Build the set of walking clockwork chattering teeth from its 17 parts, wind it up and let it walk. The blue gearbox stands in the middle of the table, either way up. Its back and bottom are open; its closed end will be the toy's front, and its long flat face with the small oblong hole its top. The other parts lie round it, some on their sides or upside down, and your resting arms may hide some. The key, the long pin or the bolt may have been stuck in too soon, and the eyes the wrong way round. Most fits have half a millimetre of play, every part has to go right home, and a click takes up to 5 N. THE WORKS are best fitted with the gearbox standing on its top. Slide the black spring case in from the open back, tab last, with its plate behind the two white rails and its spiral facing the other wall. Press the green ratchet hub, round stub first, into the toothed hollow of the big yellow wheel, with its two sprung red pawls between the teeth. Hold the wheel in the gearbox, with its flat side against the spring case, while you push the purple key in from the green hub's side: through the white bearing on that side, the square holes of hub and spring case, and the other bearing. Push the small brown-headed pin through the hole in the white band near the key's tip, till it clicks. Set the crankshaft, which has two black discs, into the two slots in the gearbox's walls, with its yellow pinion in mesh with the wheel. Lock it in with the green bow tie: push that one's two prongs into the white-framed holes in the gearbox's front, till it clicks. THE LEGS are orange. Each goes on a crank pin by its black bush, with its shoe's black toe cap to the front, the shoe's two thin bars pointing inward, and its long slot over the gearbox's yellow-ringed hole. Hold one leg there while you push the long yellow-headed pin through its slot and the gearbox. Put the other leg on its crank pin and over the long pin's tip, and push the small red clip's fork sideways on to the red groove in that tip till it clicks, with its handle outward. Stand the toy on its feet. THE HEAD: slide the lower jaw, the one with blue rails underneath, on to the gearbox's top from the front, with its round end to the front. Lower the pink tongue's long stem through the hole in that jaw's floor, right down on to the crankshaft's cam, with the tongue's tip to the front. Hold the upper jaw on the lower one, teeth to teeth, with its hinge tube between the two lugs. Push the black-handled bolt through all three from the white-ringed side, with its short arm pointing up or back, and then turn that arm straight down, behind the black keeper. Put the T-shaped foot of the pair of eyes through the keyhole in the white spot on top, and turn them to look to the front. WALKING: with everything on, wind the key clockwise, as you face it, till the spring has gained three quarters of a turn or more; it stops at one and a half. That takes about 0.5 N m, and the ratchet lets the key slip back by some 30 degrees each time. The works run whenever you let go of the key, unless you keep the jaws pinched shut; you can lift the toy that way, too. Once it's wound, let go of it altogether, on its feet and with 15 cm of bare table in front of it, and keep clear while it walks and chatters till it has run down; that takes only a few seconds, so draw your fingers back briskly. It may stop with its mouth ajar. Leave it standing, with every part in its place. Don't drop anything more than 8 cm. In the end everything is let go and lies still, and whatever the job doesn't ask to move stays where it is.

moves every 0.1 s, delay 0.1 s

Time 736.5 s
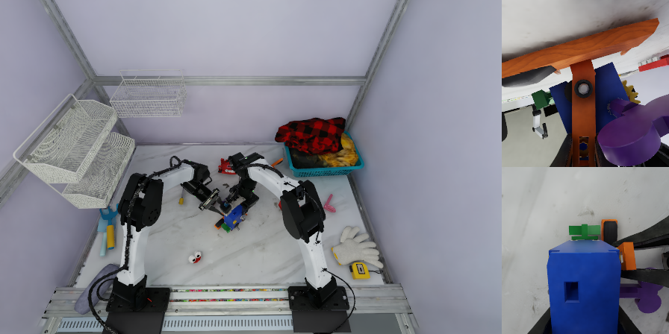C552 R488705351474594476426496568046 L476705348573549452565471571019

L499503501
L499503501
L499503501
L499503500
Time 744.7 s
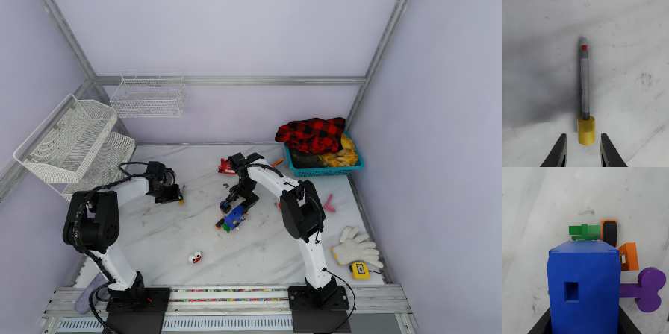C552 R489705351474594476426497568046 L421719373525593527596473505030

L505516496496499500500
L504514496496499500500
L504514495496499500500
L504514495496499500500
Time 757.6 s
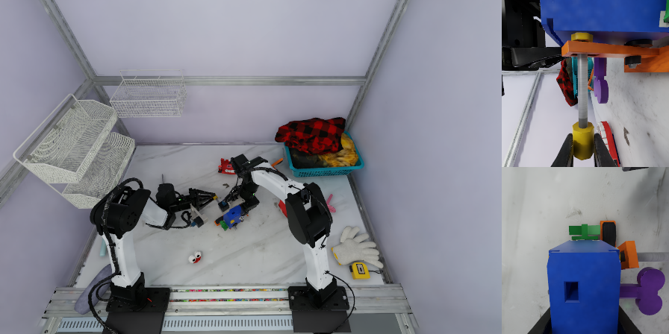C552 R488705351469594483441496581046 L464702367594511532489599497018

L500502499
L500502499
L500502499
L500502499
L500502499
L500502499
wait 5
L502502497
L504502494
L505502493
L506502492
R500500502 L506501492
R500500502 L505501493
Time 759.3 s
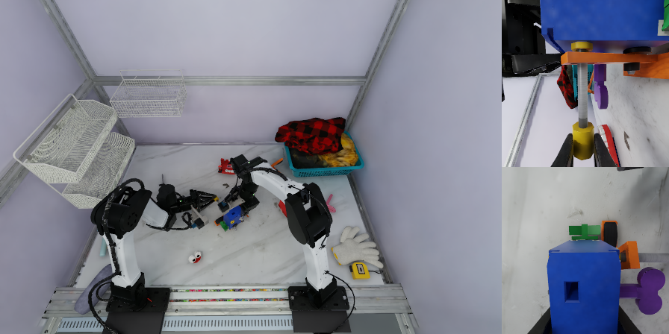C552 R489705350470594482440496580046 L465703365595511530489599498018

R500500502 L505501493
R500500502 L505501493
R500500502 L505501493
L505501492
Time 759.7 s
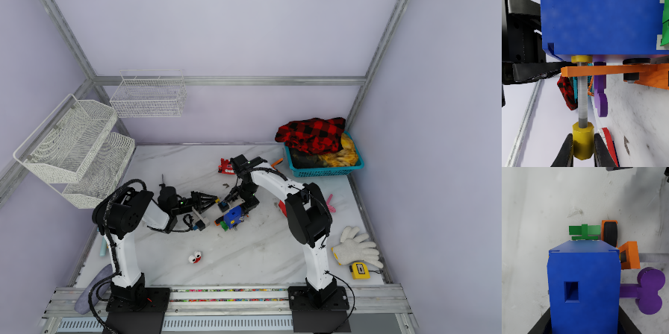C552 R489705350470594482440496580046 L467703363595511530490599498018

L506501492
L505501492
L505501492
L506501491
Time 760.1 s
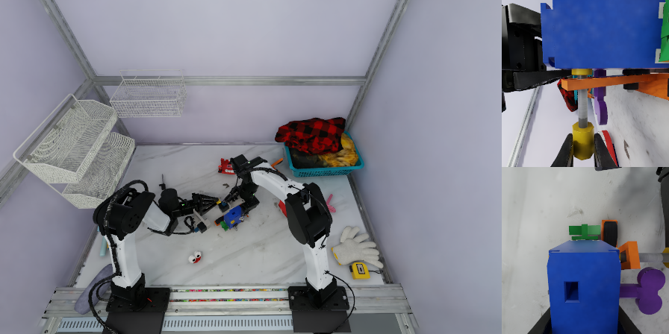C552 R489705350470594483440496580046 L468703361595511531489599498018

L506501492
L506501492
L505501492
L505501492
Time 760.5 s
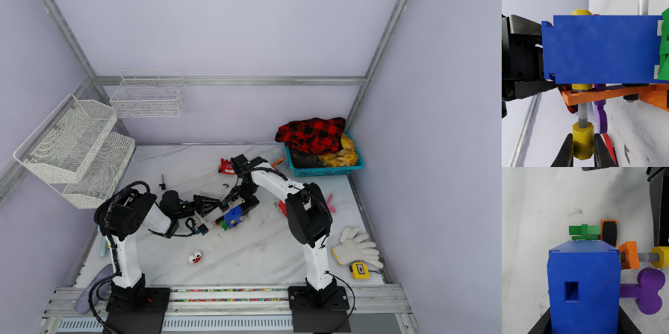C552 R489705351470594483441496580046 L470703359595511531489599498018

L505501491
L506501491498499501490
L505501491
L505502491
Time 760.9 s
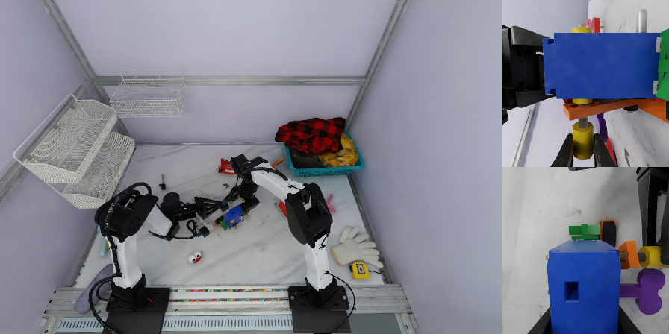C552 R488705351470594483441495580046 L471703357595511531489599499018

L505502492
L505502492
L504502494
L502502497
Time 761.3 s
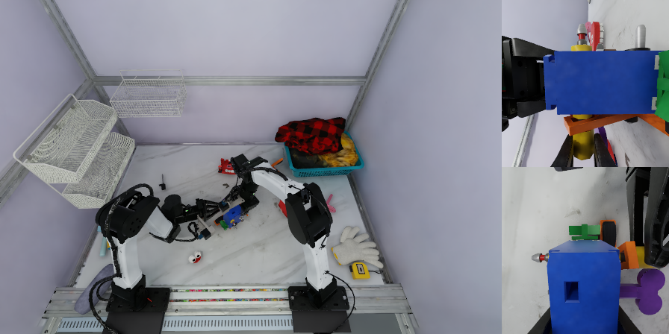C552 R488705351469594483441495580046 L473703355595511531489599499018

L501502497
L501502497
L501502497
L501502497
L501502497
L501502497
R499500501 L502502496
R498499502501500501490 L502502495497500501490
R498498504 L503502494497501501490
R497498506502501502490 L503503493497502501490
R497498506 L502503493496501501490
R497498505 L501504492496500501490
R497498505 L502503493497501501490
R497498506 L503503495498502502490
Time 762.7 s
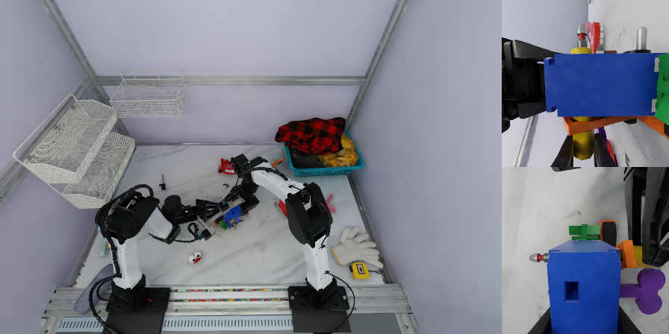C552 R488705351469593483441495580046 L473703354594511531489599499018

R498499506 L504503496497503501490
R497499506 L505503496497504501490
R497499506 L504503495496503500490
R497499505 L503503494496502500490
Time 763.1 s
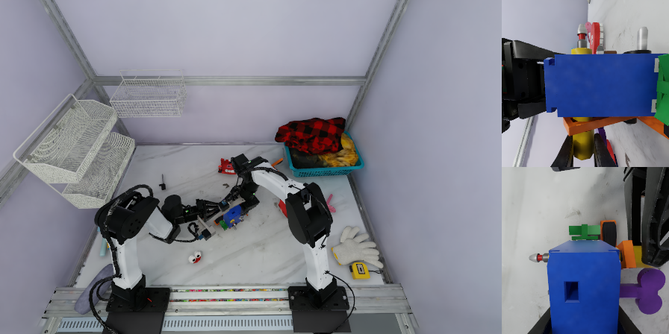C552 R488705351469593483441495580046 L473703354594511531488599499018

R497499505 L502504493496501500490
R497499505 L501504492497500500490
R497499504 L502504493497501501490
R498499504 L503504494498502501490
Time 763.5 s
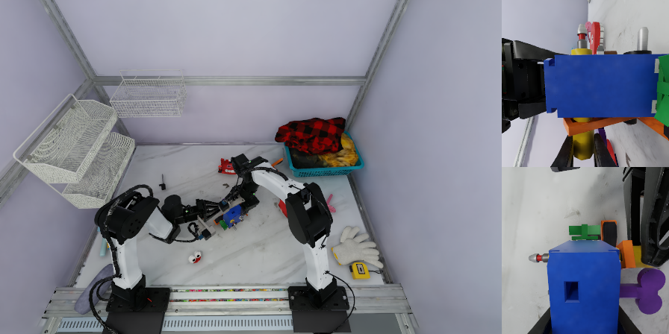C552 R488704351468593483441495580046 L473702354594511531489599500018

R498499504 L503504494497502501490
R498499504 L503504494496503501490
R498499504 L503504494496503501490
R498499504 L504504494496503501490
R498499504 L504504494496503501490
R498499504 L503504494496502501490
R498499504 L503504494496502500490
R498499504 L503504494496503500490
R498499504 L503504494496503501490
R498499504 L503504494496503501490
R500500501501500500490 L503503496497501501490
R501501499500500499490 L502503498497500501490
R502501498499500499490 L501503498497499501490
R502501498 L501503498497499501490
R502501497 L501503498497499501490
R502501498 L501503498497499501490
R502501498 L501503498497499501490
R502501498 L501503498497499501490
R502501498 L501503499
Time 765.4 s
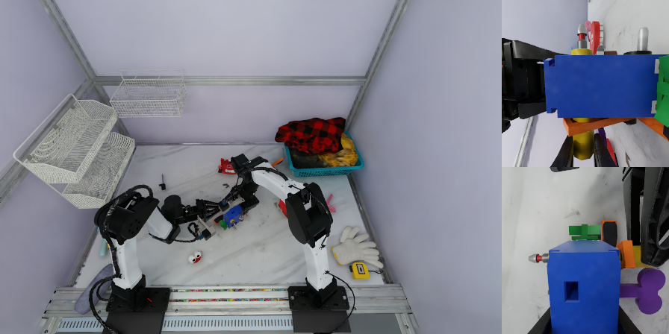C552 R488705351468593483441495580046 L473702355594511532488599500018

R502501498 L501503499
R502501498 L501503499
R500500500500500499490 L502503496497501500490
R499499502501500500490 L503503494497502500490
R498499504502501501490 L505504492497503500490
R497498506503501501490 L506504490497504500490
R497498506503501501490 L505504490497504500490
R497498506 L505504490497504500490
R497498506 L505504490497504500490
R497498506 L505504490497504500490
R497498506 L505504490497504500490
R497498506 L505504490497504500490
R497498506 L505504490497504500490
R497498506 L505504491497504500490
R497498506 L505504490497504500490
R497498506 L505504490497504500490
R498499503502501500490 L504504493497503500490
R500500501500500500490 L503503496497501500490
R501501498499500499490 L501503498498500500490
R502501498 L501503499
R502501498 L501503499
R501501498 L501503499
R501501498 L501503499
R502501498 L501503498
R502501498 L501503498
R501501498 L501503499
R501501498 L501503499
R501501498 L501503499
R501501498 L501503499498500500514
R501501498 L501503499498500500512
R501501498 L501503499498500500510
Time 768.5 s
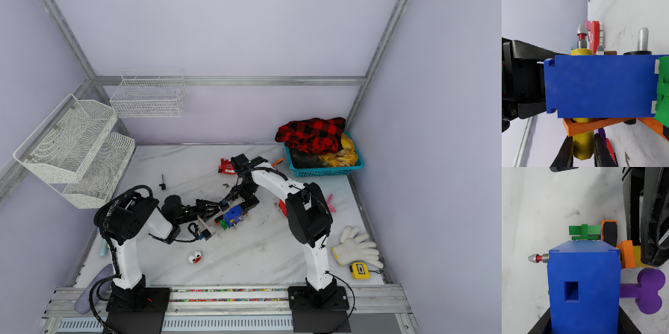C552 R488705351469593484441494581046 L473703354594512531488599498024

R500501495 L500498503
R499500495 L500497503
R499500495 L500497503
R499500495 L500497503
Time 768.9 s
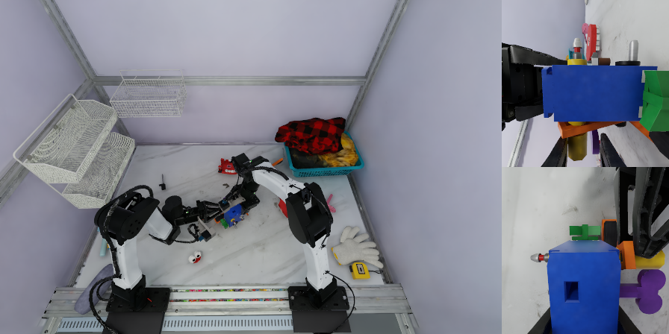C552 R489705352469594484442495581046 L473704353594513531487599497029

R499500495 L500497503
R499500495 L500497503
R499500495 L500497503
R500500496 L500497503
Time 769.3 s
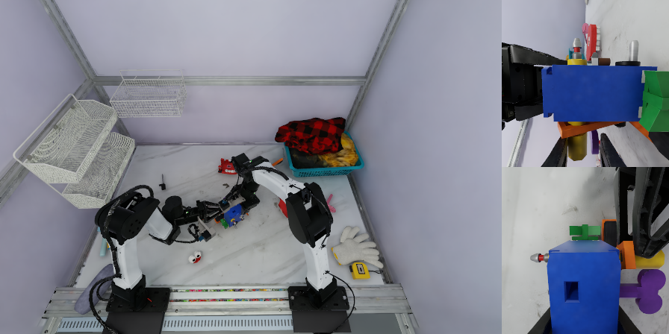C552 R489705352469594484442495581046 L473704353594513531487599496029

R500500496 L500497503
R500500496 L500497503
R500500496 L501497502
R500500496 L500497502
R500500496 L500497502
R500500497 L500497502
R500500497 L500497502
R500500497 L500497502
R500500497 L500498502
R500500497 L499498502
R500500497 L499498502
R500500498 L499498501
L499498501
L499499501
hold
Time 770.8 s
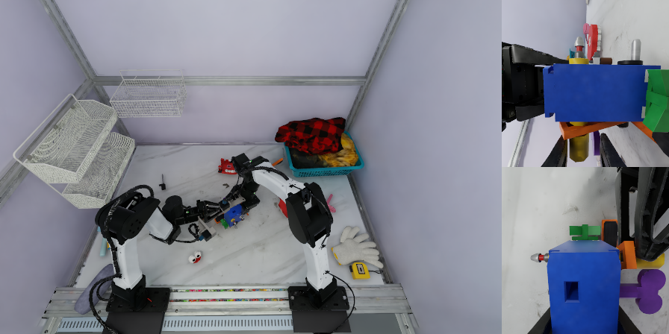C552 R489705352469594484442495581046 L473704354594512531488599497029

hold
hold
hold
hold
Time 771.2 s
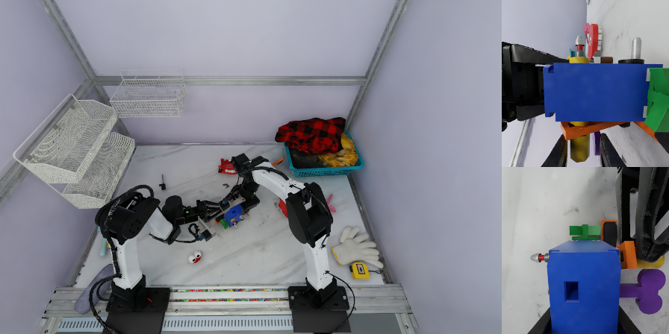C552 R489705352469594484442495581046 L473703354594512531488599497029

hold
hold
hold
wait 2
R500501500500500499516
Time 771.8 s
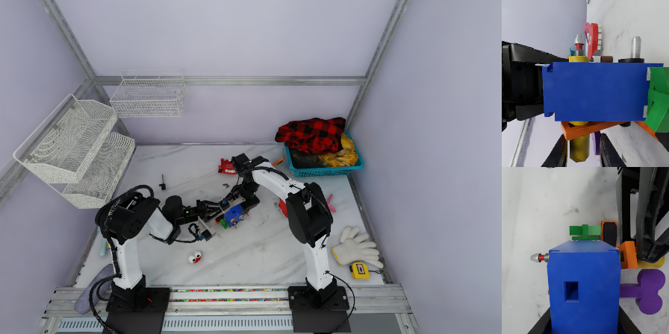C552 R489705352469594484442495581046 L473703354594512531488599497029

R500501500500500500516
R500501500500500500515
R502502501
R504505502501500497500
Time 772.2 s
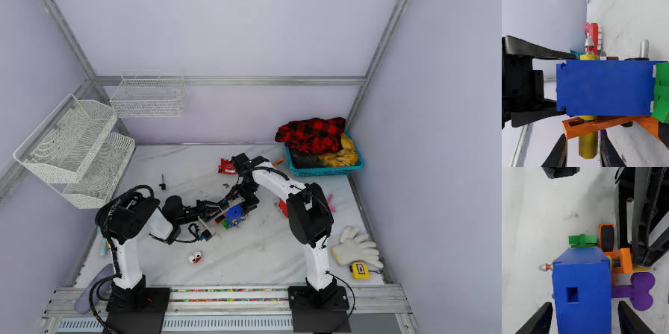C552 R488703351466593483442494581061 L473703354594512531488599497029

R504506501500500497500
R504505501500500497500
R504505501500500497500
R503505502
R503505501
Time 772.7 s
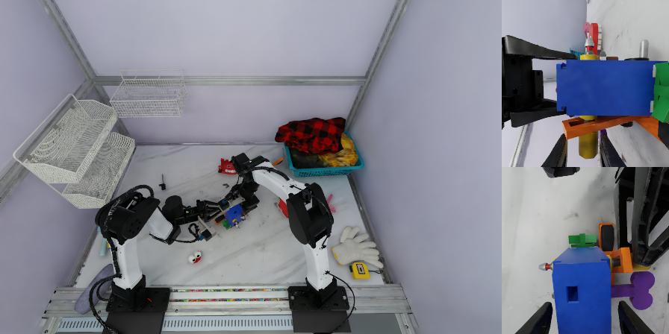C552 R488703351467593484441494581061 L473703354594512531488599497029

R502504501
R501504500
R501504500
R500503500
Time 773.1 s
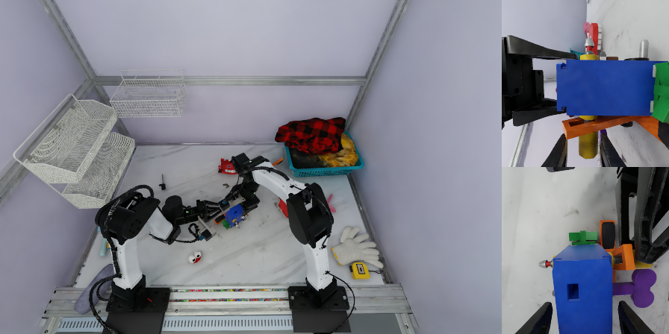C552 R489704352468593484441494581061 L473703354594512531488599497029

R500503500
R500503500
hold
hold
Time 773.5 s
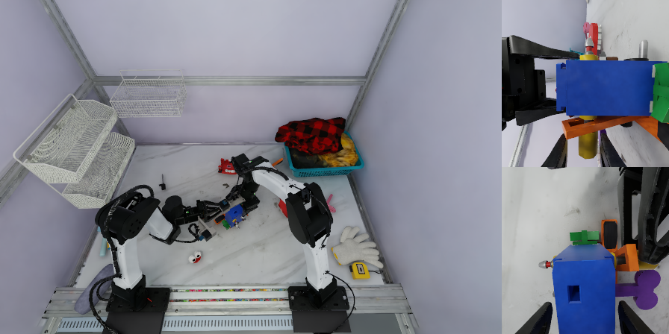C552 R489705351469594483441495581061 L473704354594512531488599497029

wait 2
R503489503 L490498497
R506479504 L480497493
R510471507501501500500 L475495490498499500500
R514468506 L475492491497497499500
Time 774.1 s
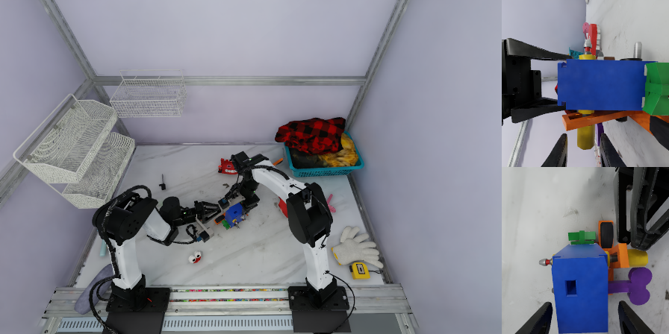C552 R489701352468594484441494580061 L470703352594513532488599496029

R521473514504501497500 L481491491492494498500
R525476522508501495500 L484492492486491497500
R527486530512501494500 L486494494483489497500
R528493536515502493500 L486496498482486497500
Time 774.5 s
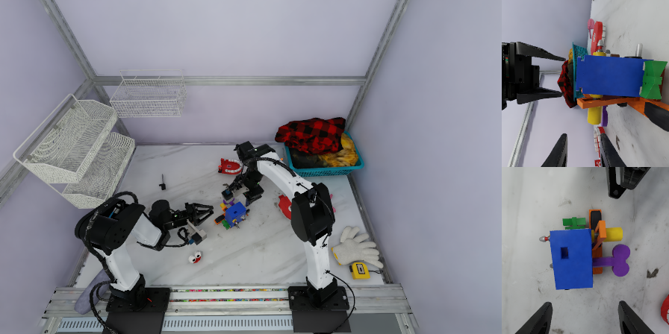C552 R493693358469595490442490581061 L464699349592512537491599491029

R527498537515502493500 L486500501481486498500
R525501541517502493500 L486503502480486498500
R523501546519502493500 L486503502480486498500
R523503548520502494500 L486504501480485498500
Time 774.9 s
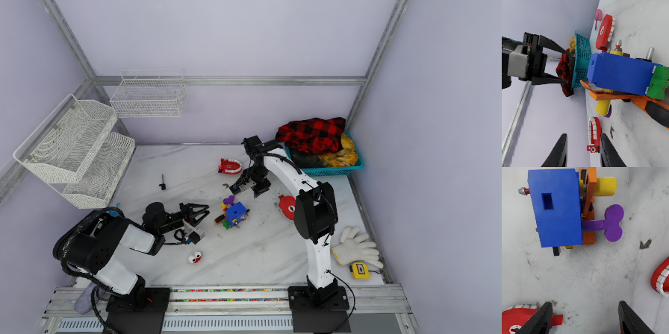C552 R501693368476597502443485580061 L460694348588514545496597478029

R523506549520502494500 L486505500480485498500
R523509550520502493500 L486506499480485498500
R524514549519502493500 L486507499480486498500
R524517549519502493500 L486507499479486498500
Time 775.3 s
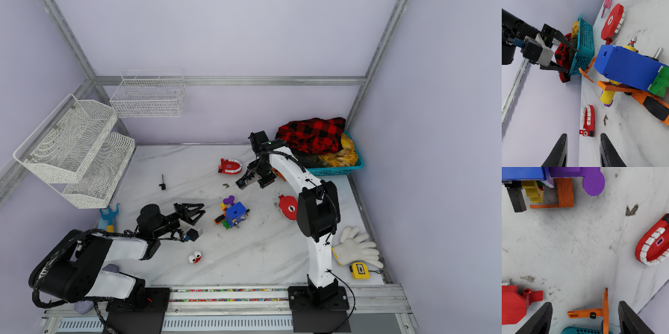C552 R508694381482597519443474578061 L456691347582517554503594465029

R524518549520502493500 L486507498479486498500
R523516548520502493500 L487508497479486499500
R521516549520502494500 L485507496477485498500
R520517550521502494500 L484507496474483498500
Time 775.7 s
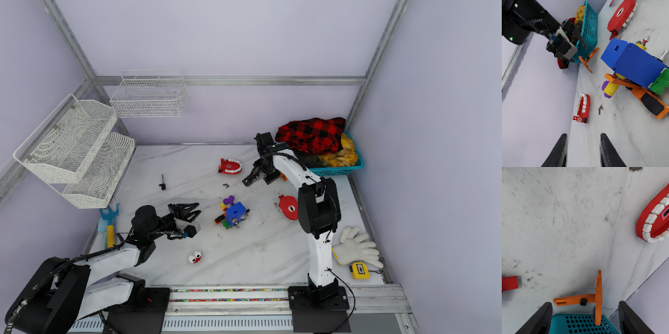C552 R515700392489594533442467574061 L453688346576522562512588454029

R515512538516502496500 L487508499479487499500
R509505526512501497500 L487504499479486498500
R504497517509501499500 L486502499478485498500
R502495512507501500500 L484495498477482497500
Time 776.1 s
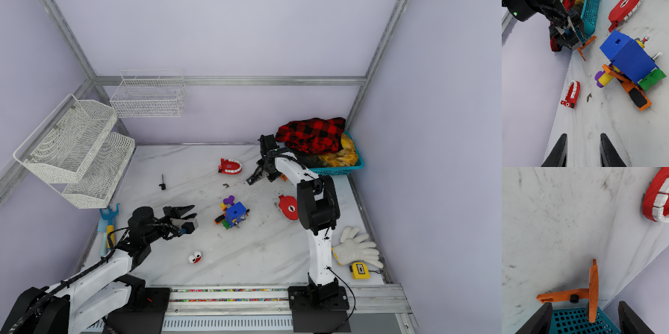C552 R519705400493590543441462571061 L449689344568532566521578440029

R502496509505501500500 L483490498477481497500
R502497507505501500500 L481494496475480497500
R502498505504501500500 L479498494474480497500
R502498503 L479498493474480497500
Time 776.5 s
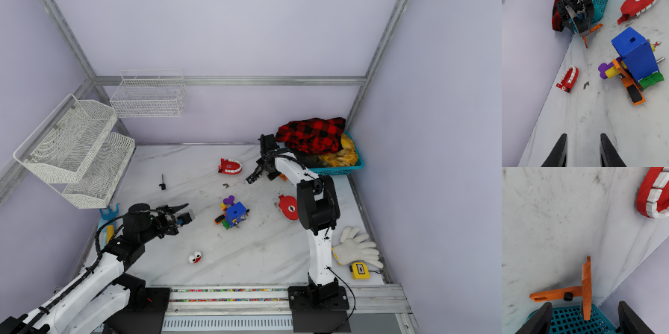C552 R519705402493589545441460570061 L445684343559542570535565432029

R501495503 L480497492475480497500
R500494503 L480495492475480497500
R500495501 L480494491476480497500
R501495500 L479492491476481497500
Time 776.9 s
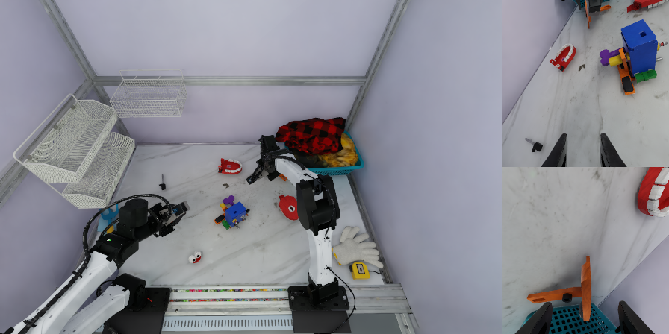C552 R519705403494588547441459569061 L439681341548555568550547427029

R501495500 L479493491476481497500
R501496500 L479494490476481497500
R500496500 L478496490475480498500
R500496500 L478496489475480498500
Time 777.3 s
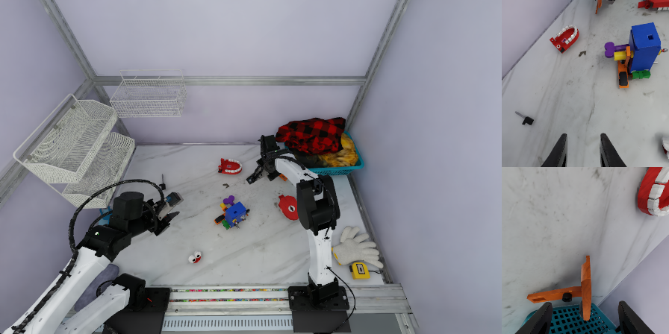C552 R520705403494588547441459569061 L435677339540566564564530429029

R500496500 L479494489477481498500
R500496500 L483496490482485499500
R500496499 L485498490484488499500
R500497500 L487497491486489499500
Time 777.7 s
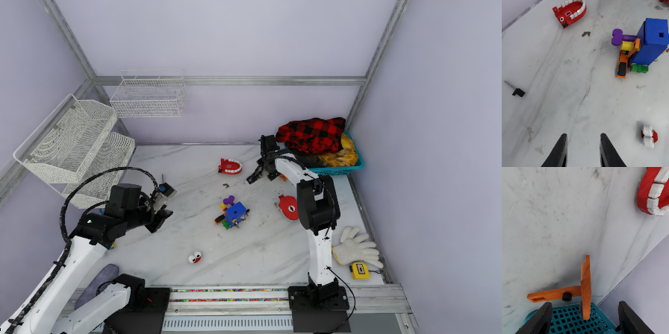C552 R520705403494588547441459569061 L430675337532577555576514436029

L488495493487490500500
L491495494489492500500
L490495494490492500500
L489495495489491500500
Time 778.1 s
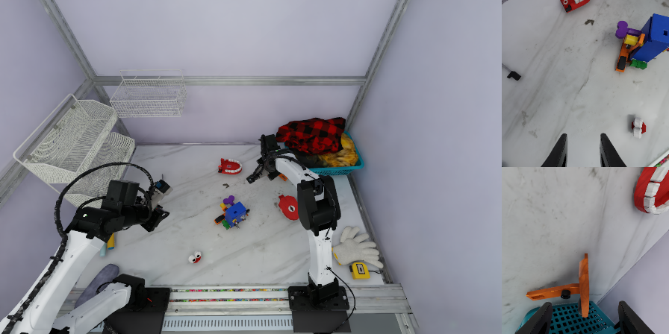C552 R520704403494588548441458569061 L428674335529582550582506442029

L489494495489491499500
L492495496492494500500
L495498496494497500500
L498499496496499501500
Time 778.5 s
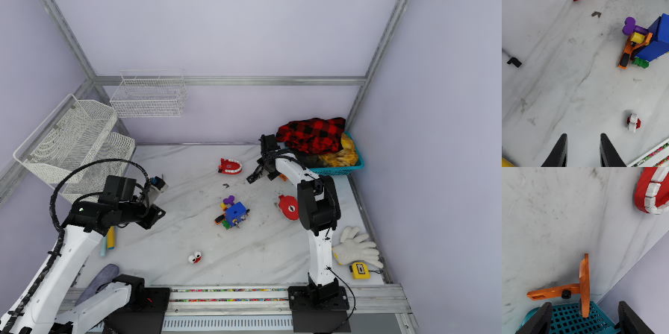C552 R520704403494588548441458569061 L425673334526585545586501449029

L498498498
L499497500
L499497500
L499497501
